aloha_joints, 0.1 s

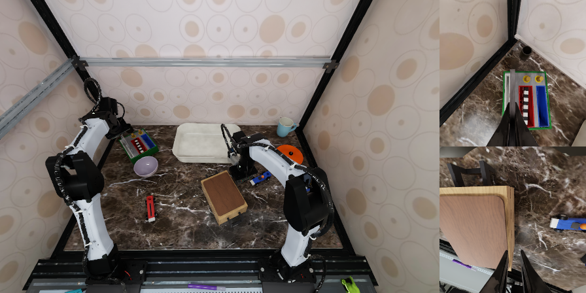R joints 25 107 87 -70 -7 -2, 309 -149 111, -5 12 -99, 42 -90 -13, 20. L joints 9 129 120 -46 -16 -26, 560 435 164, 51 35 -79, 62 -78 6, 6. Camera -58 -53 795, 64 -2 -77, -1 -100 1
[0.158, 2.246, 2.093, -0.800, -0.277, -0.454, 0.06, 0.429, 1.863, 1.512, -1.226, -0.122, -0.035, 0.22]

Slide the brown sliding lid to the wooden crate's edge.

[0.163, 2.280, 2.118, -0.798, -0.323, -0.426, 0.00, 0.444, 1.860, 1.480, -1.197, -0.124, -0.025, 0.22]
